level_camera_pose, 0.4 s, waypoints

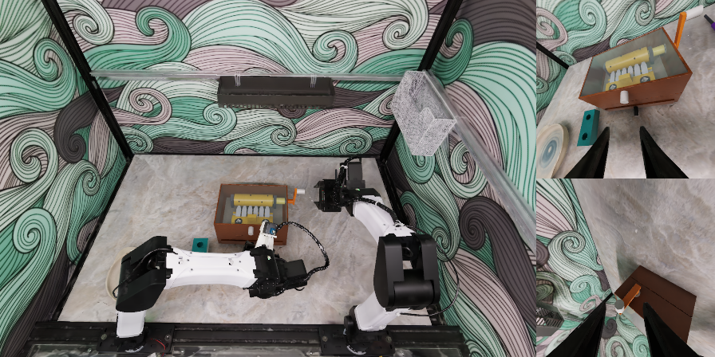R 172 741 576, -39 70 60, -2 64 -77, 47. L -34 750 390, -19 51 84, 92 38 -2, 41. Camera 900, 1 75 66, 100 -1 0
R543685394461570560498564423047 L491687348481551584592538498041

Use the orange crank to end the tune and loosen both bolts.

R534686398460570560498564424046 L490693357481552583592538498040
